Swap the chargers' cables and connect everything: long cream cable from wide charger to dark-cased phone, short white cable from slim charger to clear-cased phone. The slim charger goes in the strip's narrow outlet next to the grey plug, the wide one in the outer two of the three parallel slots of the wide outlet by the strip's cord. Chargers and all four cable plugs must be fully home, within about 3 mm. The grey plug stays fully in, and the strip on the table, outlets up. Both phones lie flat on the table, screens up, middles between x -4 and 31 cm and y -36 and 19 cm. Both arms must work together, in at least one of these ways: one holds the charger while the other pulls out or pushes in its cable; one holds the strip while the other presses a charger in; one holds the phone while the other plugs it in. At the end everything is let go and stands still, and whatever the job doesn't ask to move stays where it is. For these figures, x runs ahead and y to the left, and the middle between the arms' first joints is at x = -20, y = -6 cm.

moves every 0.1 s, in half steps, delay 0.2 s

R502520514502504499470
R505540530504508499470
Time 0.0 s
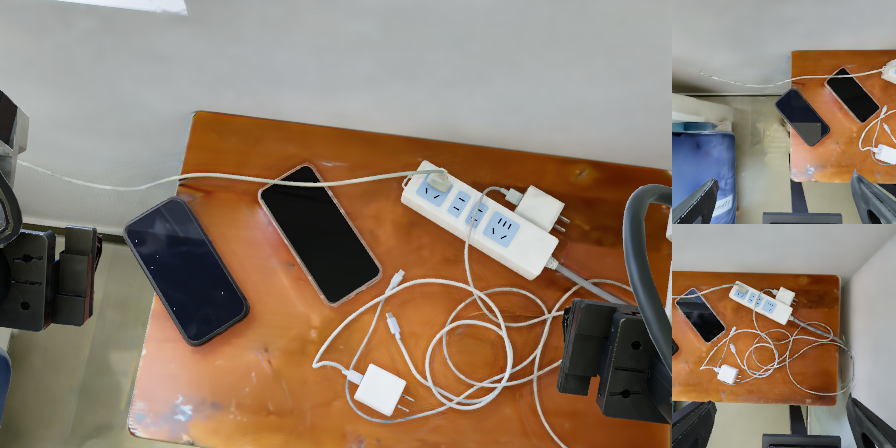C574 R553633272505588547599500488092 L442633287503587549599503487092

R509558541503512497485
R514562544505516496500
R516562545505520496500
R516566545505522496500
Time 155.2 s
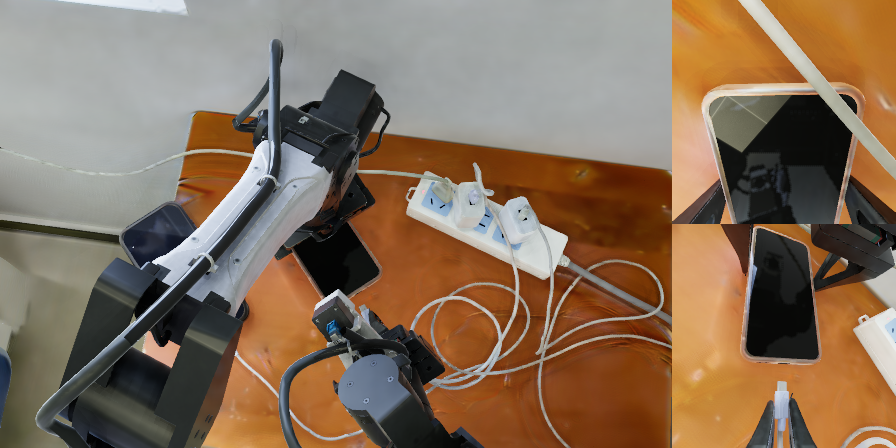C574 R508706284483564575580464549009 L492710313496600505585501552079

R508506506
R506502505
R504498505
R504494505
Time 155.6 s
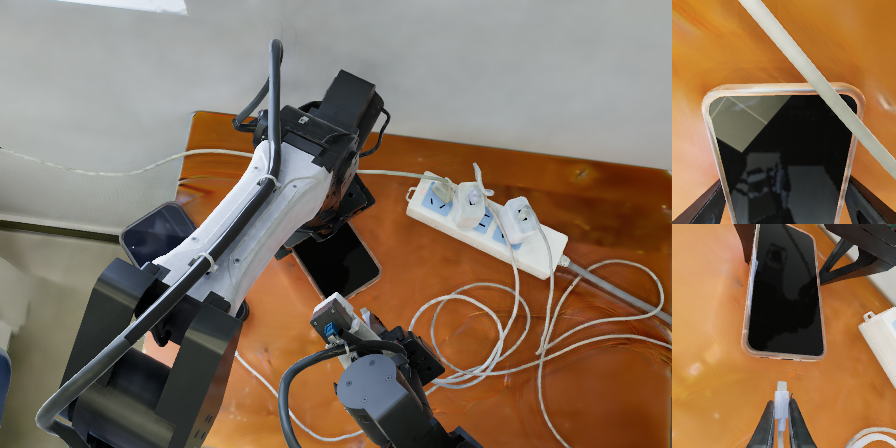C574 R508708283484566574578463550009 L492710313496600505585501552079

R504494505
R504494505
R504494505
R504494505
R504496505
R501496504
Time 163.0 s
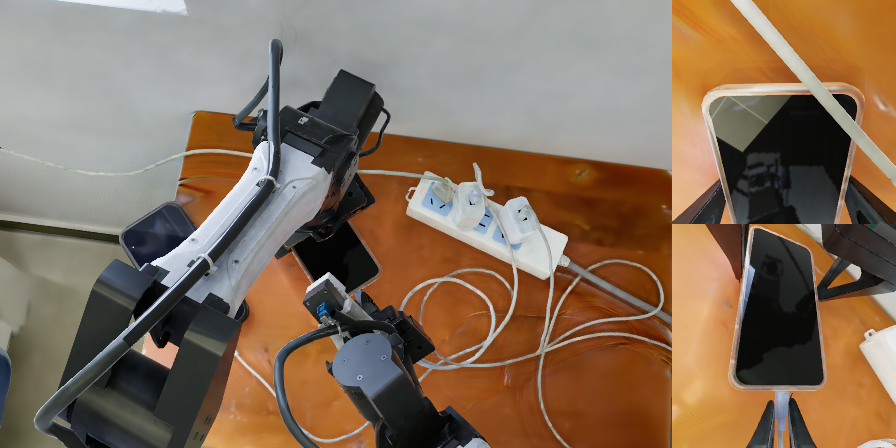C574 R506709290483562577579462548009 L492710313496600506585500552079

R499498498500500500519 L502502499499500498514
R500496500500500500519 L502502499499500498514
R500496500500500500514 L500502500498500501512
hold
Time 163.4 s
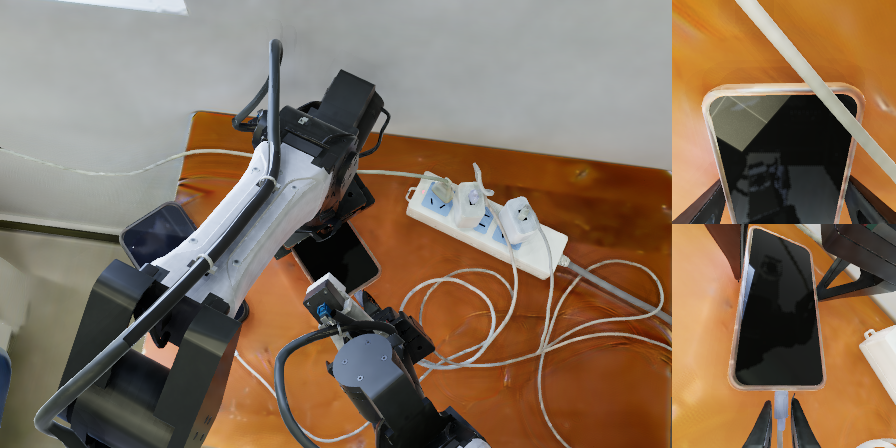C574 R506709290483562577579462548019 L492710313496600506585500553085

R503482491
R505464482 L500500506
R511446476499502503500 L499482504
R519442473499506504500 L499464504
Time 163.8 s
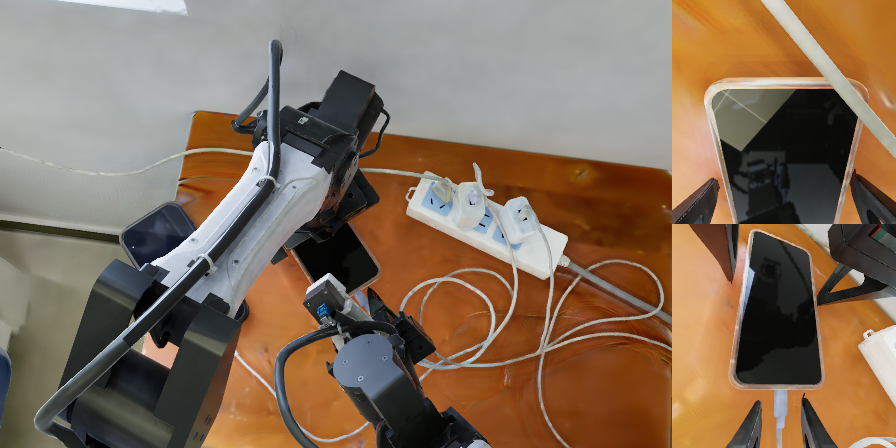C574 R506707289483562576578462549026 L492710312496600505585500553091

R540454473495520510500 L497450505504502501500
R559466475490532516500 L496440508506502500500
R571474480489542520500 L479430507514502504500
R576476489490548522500 L463424509521502508500
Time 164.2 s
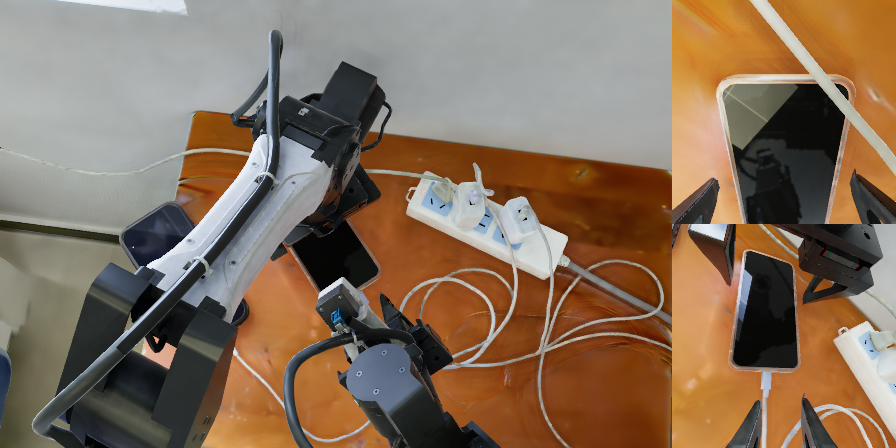C574 R510698285483563576581465547026 L492706312496600503585502553091

R567478492490546522500 L441426506526502515500
R556478493491544519500 L421438495526502523500
R541478498493540519500 L416460493522502525500
R532470503497538518500 L415468495520500525500
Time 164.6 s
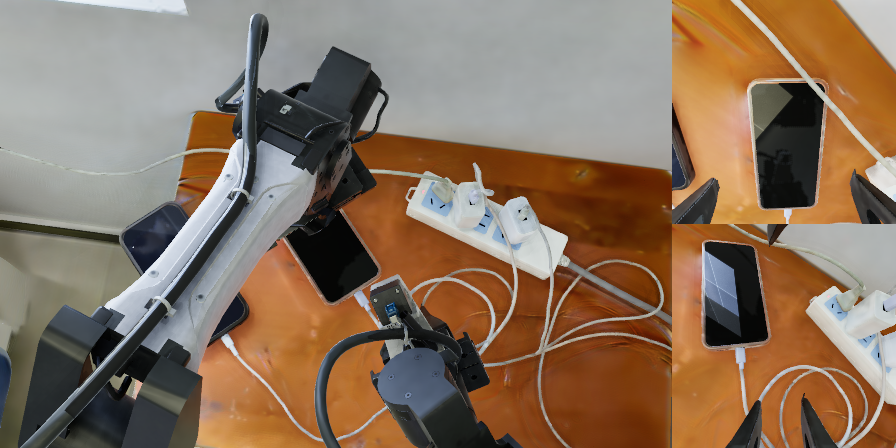C574 R520694282492568573591476533026 L488693313495599514585497553091

R524462509499538517500 L421472495518502526500
R521456512501536516500 L427474495518502524500
R517458516503530516500 L439480494513502521500
R521456512501536516500 L441484493512500519500
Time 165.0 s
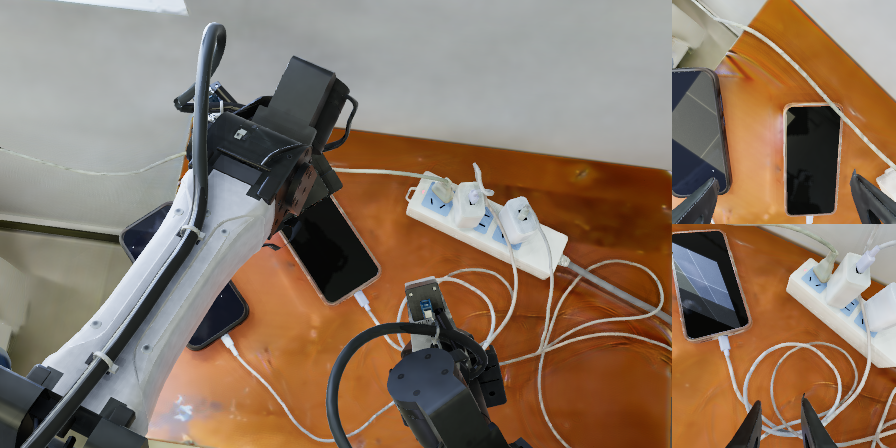C574 R524693279498572569597483520026 L479686312487596526585498553091

R523450507498544520500 L442484495512500519500
R520450511500542519500 L452492494507500517500
R517452514505538517500 L465498494504500513500
R516460512504532513500 L475506495501502510500
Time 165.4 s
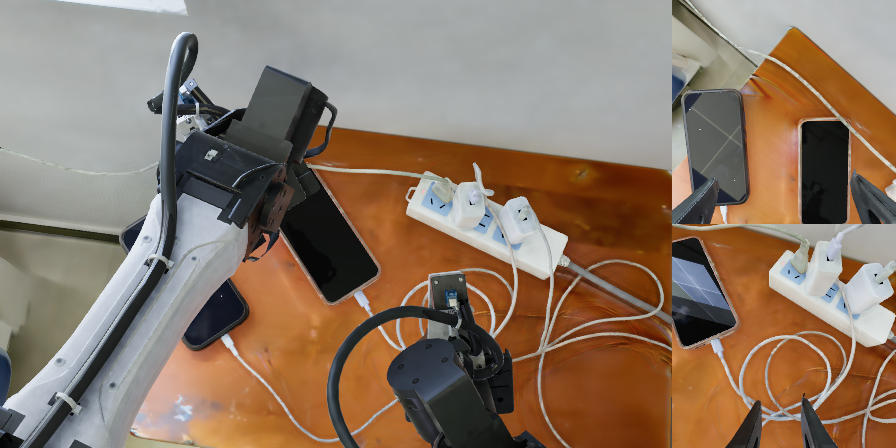C574 R527689278504576565599490506026 L473682312481592533585498553091

R518464509504530511500 L479510494499502509500
R514468512505522509500 L481508493498500507500
R511472515506516506500 L481508493498500507500
R510478514507512502500 L484506496
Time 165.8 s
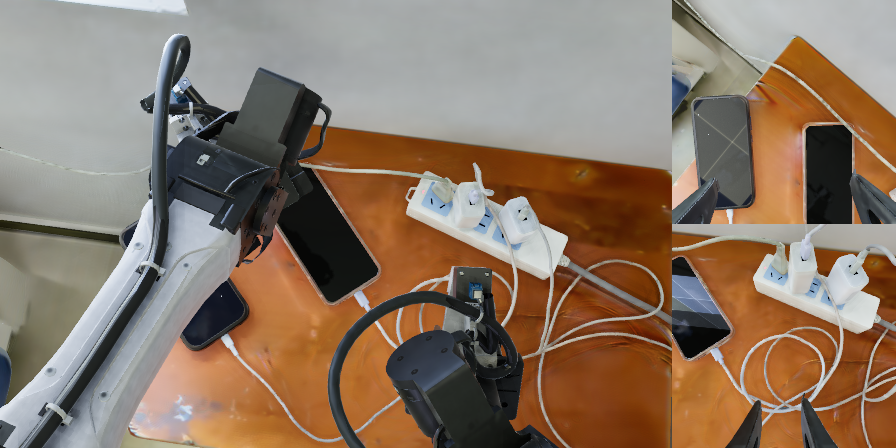C574 R528686278507578563600497493026 L471681312479592535585499552091

R508480512506510500500 L491504497
R507480510506508498500 L496500499
R507480510506508498500
R505484509504506499500
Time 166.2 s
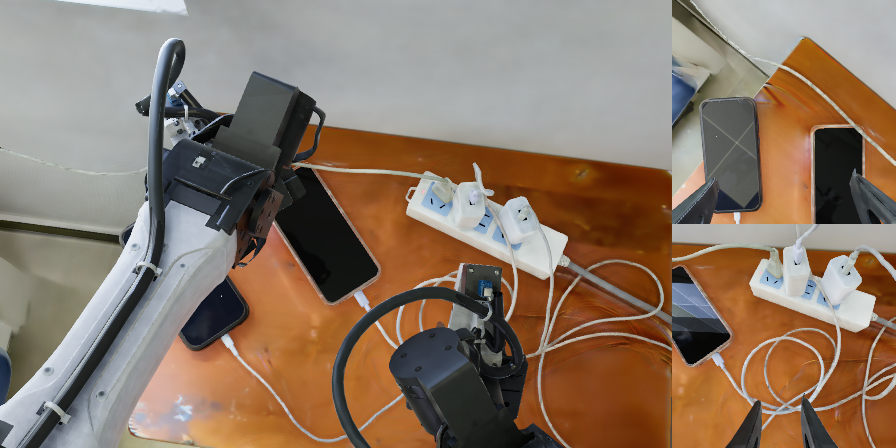C574 R529685278507577563599499490026 L469682312477591534585502552091

R504490507
R503496503
hold
hold
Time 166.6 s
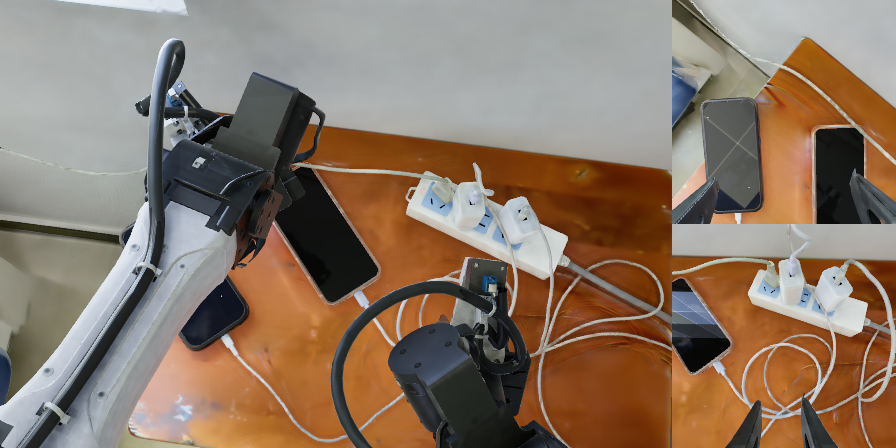C574 R529683280509576564599499487026 L469682311477591534585502552091

hold
hold
hold
hold
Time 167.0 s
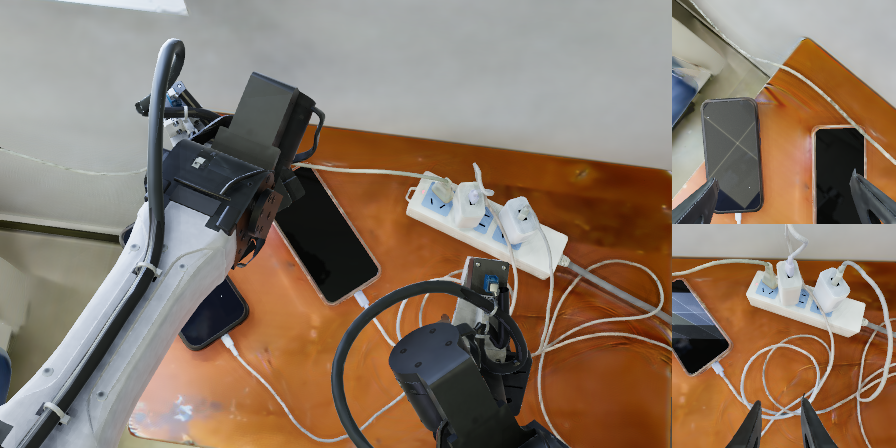C574 R530683280510576564599499486026 L469682311477591534585502552091

hold
hold
hold
hold
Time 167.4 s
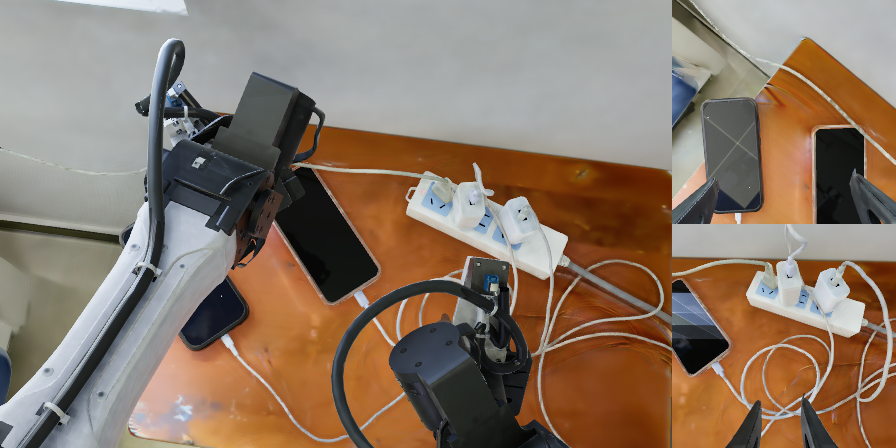C574 R530683280510576565599499486026 L469682311477591534585502552091

hold
hold
hold
hold
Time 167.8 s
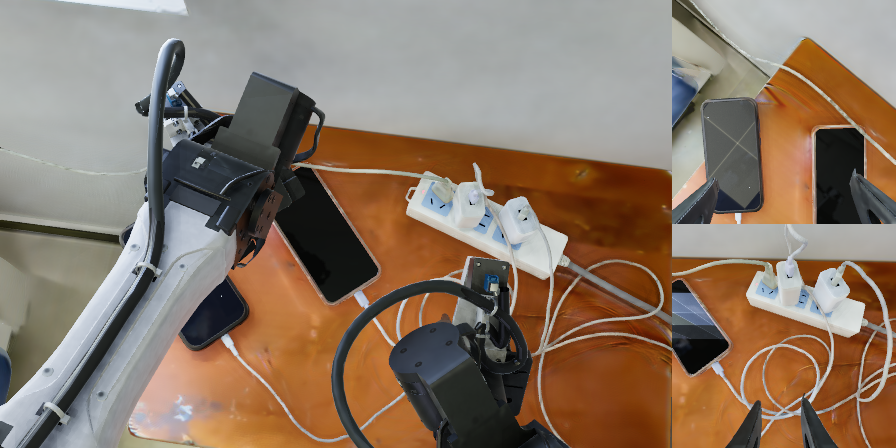C574 R530683280510576565599499486026 L469682311477591534585502552091

done
